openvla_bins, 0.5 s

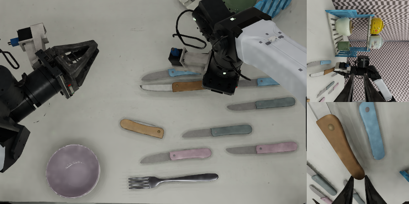R 142 -43 876, 0 30 95, 26 -92 29, 22. L -116 -99 731, 75 -61 25, 1 -36 -93, 20. Camera 853, -1 -32 -95

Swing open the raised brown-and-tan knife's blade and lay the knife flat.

128 130 134 129 128 128 0 128 128 128 128 128 128 54
